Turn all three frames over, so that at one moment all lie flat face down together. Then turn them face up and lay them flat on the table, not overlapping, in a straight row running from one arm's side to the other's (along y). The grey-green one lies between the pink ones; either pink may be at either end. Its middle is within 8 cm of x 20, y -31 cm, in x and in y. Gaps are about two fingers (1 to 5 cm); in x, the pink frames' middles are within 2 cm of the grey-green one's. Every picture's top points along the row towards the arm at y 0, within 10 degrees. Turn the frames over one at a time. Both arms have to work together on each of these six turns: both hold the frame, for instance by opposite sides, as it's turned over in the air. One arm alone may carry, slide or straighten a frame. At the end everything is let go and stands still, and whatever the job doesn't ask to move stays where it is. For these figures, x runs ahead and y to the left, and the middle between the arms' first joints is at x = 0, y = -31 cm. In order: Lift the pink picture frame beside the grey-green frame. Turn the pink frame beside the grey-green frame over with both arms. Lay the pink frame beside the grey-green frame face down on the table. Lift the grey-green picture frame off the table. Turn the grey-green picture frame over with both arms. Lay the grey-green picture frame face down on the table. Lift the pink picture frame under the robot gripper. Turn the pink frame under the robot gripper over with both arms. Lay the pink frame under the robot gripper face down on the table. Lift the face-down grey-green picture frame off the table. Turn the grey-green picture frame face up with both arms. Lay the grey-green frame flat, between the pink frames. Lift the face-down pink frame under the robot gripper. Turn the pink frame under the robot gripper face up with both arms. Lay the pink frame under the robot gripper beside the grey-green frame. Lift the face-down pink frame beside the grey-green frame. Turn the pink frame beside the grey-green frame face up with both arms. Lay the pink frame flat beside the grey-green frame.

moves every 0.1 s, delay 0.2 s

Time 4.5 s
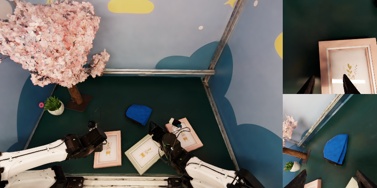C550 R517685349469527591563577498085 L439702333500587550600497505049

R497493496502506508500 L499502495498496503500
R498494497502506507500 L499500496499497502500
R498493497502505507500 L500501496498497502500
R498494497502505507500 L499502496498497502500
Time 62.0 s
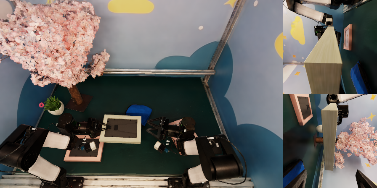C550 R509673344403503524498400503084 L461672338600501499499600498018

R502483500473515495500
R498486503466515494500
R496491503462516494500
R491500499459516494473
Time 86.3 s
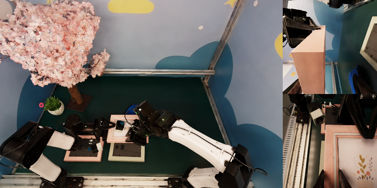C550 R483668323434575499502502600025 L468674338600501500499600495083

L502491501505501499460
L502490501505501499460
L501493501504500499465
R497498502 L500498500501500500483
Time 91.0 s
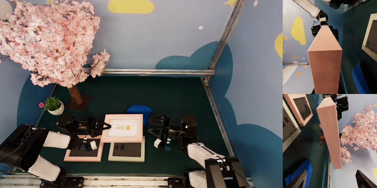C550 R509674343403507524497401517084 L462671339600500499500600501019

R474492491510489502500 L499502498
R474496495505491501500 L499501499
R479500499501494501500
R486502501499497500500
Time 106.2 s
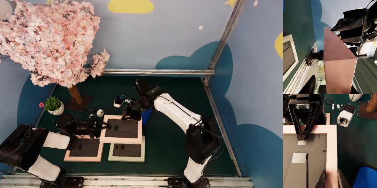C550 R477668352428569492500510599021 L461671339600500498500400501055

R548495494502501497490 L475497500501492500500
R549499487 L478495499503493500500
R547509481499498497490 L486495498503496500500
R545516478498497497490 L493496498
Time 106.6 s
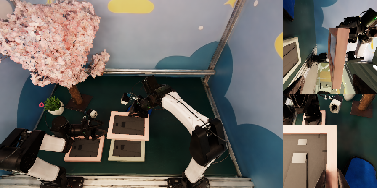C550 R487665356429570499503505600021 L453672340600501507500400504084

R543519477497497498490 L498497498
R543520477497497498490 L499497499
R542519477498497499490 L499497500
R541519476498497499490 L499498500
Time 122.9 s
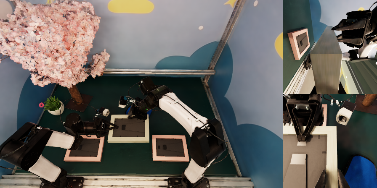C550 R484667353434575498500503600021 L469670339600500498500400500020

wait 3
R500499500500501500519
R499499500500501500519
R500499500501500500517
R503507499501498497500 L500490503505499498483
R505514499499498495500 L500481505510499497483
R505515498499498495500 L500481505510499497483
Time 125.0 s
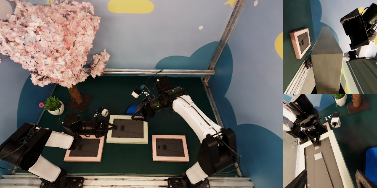C550 R493657350417556497526544586083 L467671339600500498500400500019

R515493490480514516500 L493502498
R515493490480514516500 L493502497
R515493491481514516500 L493503497
R515494492481513517500 L492503497497500501490
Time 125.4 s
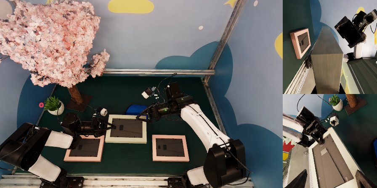C550 R499657347410543501531563571083 L466670339600500498500400499019

R515496493481513517500 L492504496497500501490
R515497494481512517500 L492504496496500501490
R514499495481511517500 L493507496495500501490
R513501496481510517500 L493508496495500501490
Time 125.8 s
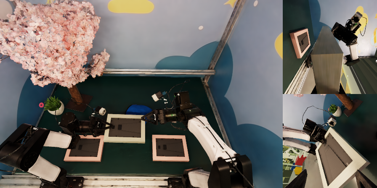C550 R504657344405530509531580551083 L464669339600500497500400497019

R509505498481509517500 L493508496495500501490
R505508499481508517500 L493507496495500501490
R502509500481507517500 L494507496495500501490
R502508501482507517500 L496507496494500501490
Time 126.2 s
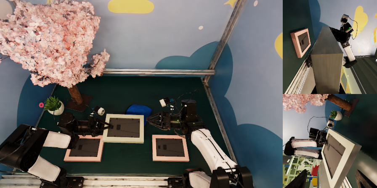C550 R509661342403518516522593529083 L463669339600500497500400497019

R501510502483506517500 L497506496495500501490
R501514502483506517500 L497506496495500501490
R494509501490502512500 L497506496495500501490
R488499498499499508500 L498506497495500501490
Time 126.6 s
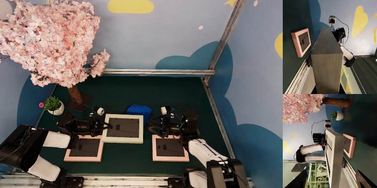C550 R509669341402507519508600503083 L462669339600500497500400497019

R478490497506495505500 L499505499495500500490
R474489495507493504500 L500503500496500500490
R475493497505494502500 L500502500
R479493502504496502500 L500502501
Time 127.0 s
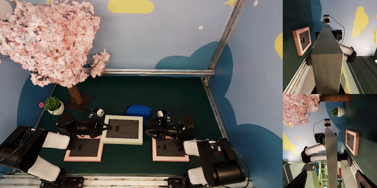C550 R504672339401502514501600494083 L461670338600500497500400500019

R486493504504499502500 L500502501
R488496504503500501500 L500502501
R490497503503500501500
R489497503503500501500
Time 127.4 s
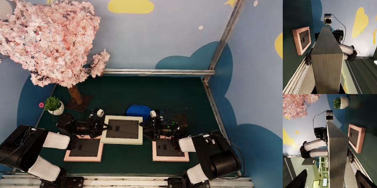C550 R498671338400500505500600495083 L461670338600500497500400502019

R490498504502500501500
R490499504502500501500
R490498503503500501500
R491498504
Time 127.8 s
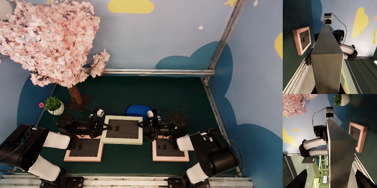C550 R495671337400500501500600495083 L461670338600500497500400502019

R494497504503502501460
R497498505503502501460
R498498505502503501460
R498498505502503501460
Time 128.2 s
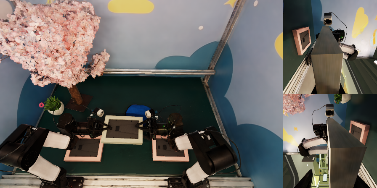C550 R493671337400500499500600496044 L461670338600500497500400502019

R499497505503503501466
R499495503502502501480 L500503499
R499496502501502501481 L500504499
R499496502501501501481 L500504499
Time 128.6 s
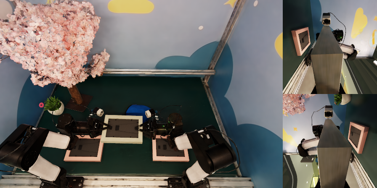C550 R493672337400500500500600497021 L461670339600500498500400502019

R499496502 L501504499
R500496502 L501504499
R500496502 L501504499
R500496502 L501504499
R500497502 L501504499
R500497502 L501504499
R500497502 L501504499
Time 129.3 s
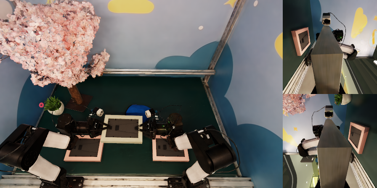C550 R493672337400500500500600498020 L461669339600499498499400501019

R500498502 L501505499
R500499502 L501505499
R500499502 L501505499
R500499502522501500490 L501505499521500501490
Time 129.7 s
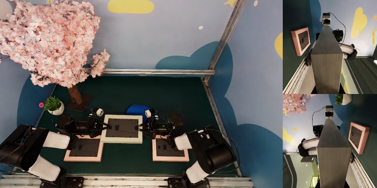C550 R493671337400500500500600498020 L461669339600499498499400501019

R500499502545501500490 L501505499544500501490
R500499502564501500490 L501505499563500501490
R500499501574501500490 L500505500573500501490
R500499501579501500490 L501505500578499501490
R500499501581501500490 L501505500581499501490
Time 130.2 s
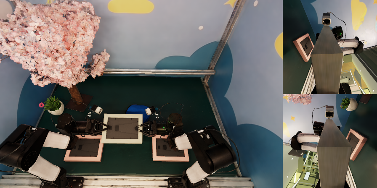C550 R493671338400500500500590543020 L461669338600500497498410456019

R500499501583500500490 L501505501582499501490
R500499500584500500490 L501504501583499500490
R500499500584500500490 L501504502584498500490
R500499500584500500490 L501503502584498500490
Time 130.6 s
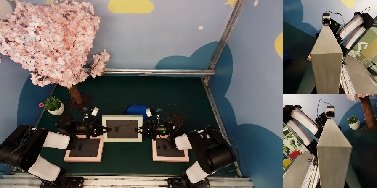C550 R493672338400500500500536593020 L461670337600501496497465406019

R500499501585500500490 L501502503584498499490
R500500501585501500490 L501501503584498499490
R500500501585501500490 L501500504585497499490
R500500502586501500490 L501499504585497499490
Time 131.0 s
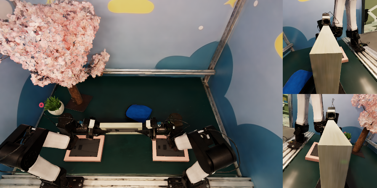C550 R493672338400501500499460592020 L461671337600501496496541409019

R500500502586501500490 L500498504586497498490
R500500502586501500490 L500497504586497498490
R500499502564501500537 L501496503564498499490
R501499502542501500537 L501495502542498499490
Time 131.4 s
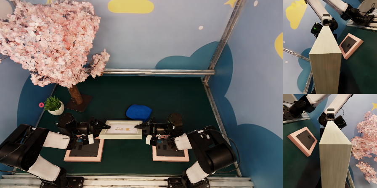C550 R492672338400501500499412547020 L461673337600501497497589454019

R501501501524500500529 L501495502523498499490
R502511495510498498500 L501494502511498499490
R502516493504497496500 L501495502505498499490
R502518492500496496500 L501495501
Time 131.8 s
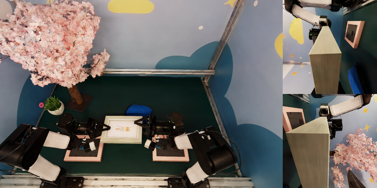C550 R492668341400498504502400504056 L461673338600501498499600496019

R502518492498496496500 L501495501
R517517495497502496528 L501496500
R531515499496508497528 L501496500
R532509501497509498515 L501498500
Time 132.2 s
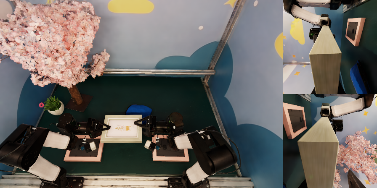C550 R492669340400499504501400499062 L461672339600501499499600500019

R533504503500510500500
R534506505500511500500
R532509504499510500500
R520498501493508497500
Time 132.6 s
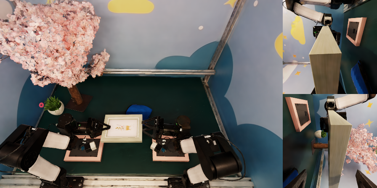C550 R503672342401501516499400502084 L461672338600500500500600499019

R507489497487506495500
R501479495480506493500
R500480499472508491500
R497488499463510490500
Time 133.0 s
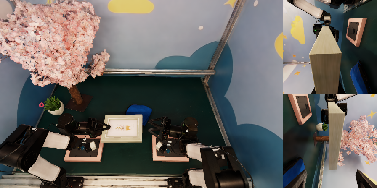C550 R510667342403504526497400503084 L461672338600500500500600499019

R494495497459511489500
R489502492459511489472
R485505489460512489472
R483508486461513489485
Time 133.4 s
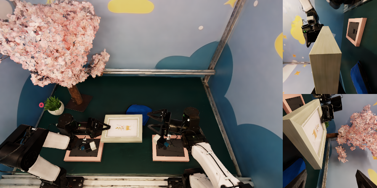C550 R508658342406516530491403524077 L461672338600500500500600499019

R482507486464514489500
R483506487466516489500
R483505488467517489500
R483506489468517489500
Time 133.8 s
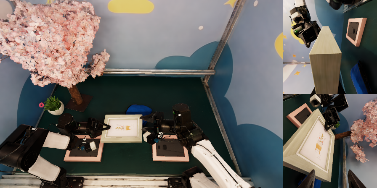C550 R499657337411535528484417554056 L461672338600500500500600499019

R483506490469517489500
R483506489470517489500
R482505489470517489500
R482504488471517490500
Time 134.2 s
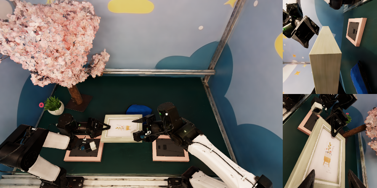C550 R490658331419554523483441579056 L461672338600500500500600499019

R482503488471517490500
R490502491479514493500
R491502492481512494500
R492502492483511495500
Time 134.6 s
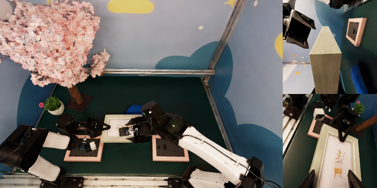C550 R482659327428567516487464593056 L461672338600500500500600499019

R488500492483510495500
R490499493487508497500
R493500496488507497500
R495501497489506498500
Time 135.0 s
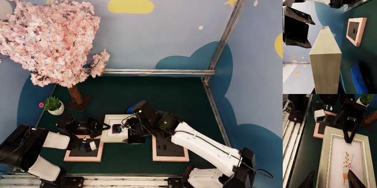C550 R479661325433573511493479598056 L461672339600500500500600499019

R493501498490506498500
R493502497490505498500
R492501496490504499500
R492499497490504499500
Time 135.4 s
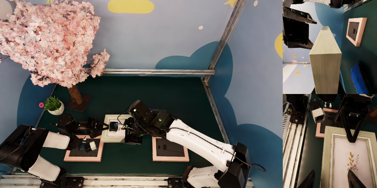C550 R478663325436576508497487599056 L461672339600500500500600499019

R494497496492503500500
R495495496495501501500
R497493495496500502500
R497493495497500502500
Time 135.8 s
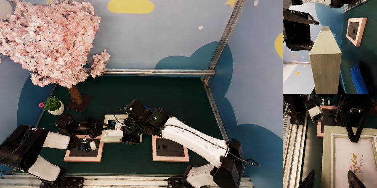C550 R477665325438579506501494600056 L461672339600500500500600499019

R496493495497500502500
R496492496498500503500
R497493497
R498496498
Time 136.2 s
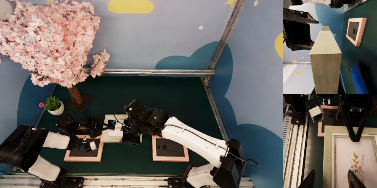C550 R477665324438579505501495600056 L461672339600500500500600499019

R499497499
R499497500
R499498500
R500498500
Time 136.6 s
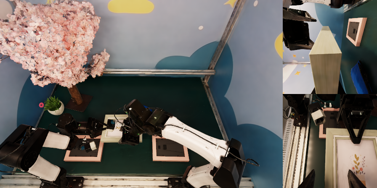C550 R476664324437578503501497600056 L461672339600500500500600499019

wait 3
R501507500501500500495
R502515500501501500495
R503516500
R504520500
R503517502
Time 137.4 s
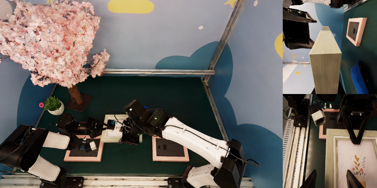C550 R476665323437577503501497600052 L461672339600500500500600499019

R504517502
R504515502
R504511503
R503509502500501499460
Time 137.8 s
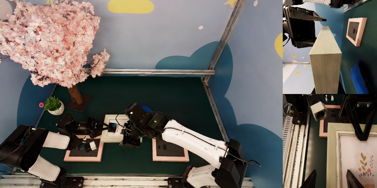C550 R477669323437577503501497600052 L461672339600500500500600499019

R504509502500500499460
R504510501499500498468
R504510500499500498477
R504510499499500498477
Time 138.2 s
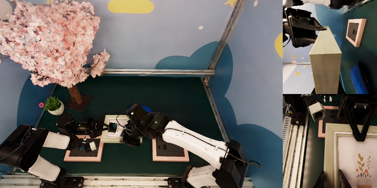C550 R477669323436577505502496600025 L461672338600501499499600499019

R504510499499500498477
R502504499
R500498499
R500498499
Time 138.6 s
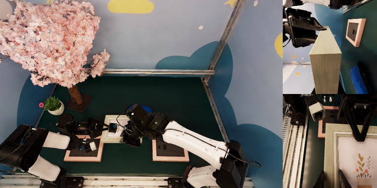C550 R477670323435576505502495600025 L461672338600501499499600499019

R500498499
hold
hold
hold
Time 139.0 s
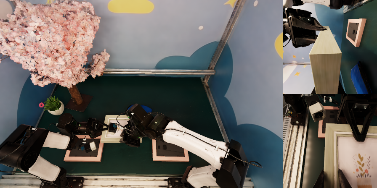C550 R477669323435576505502495600025 L461672338600500499500600499019

hold
hold
hold
hold
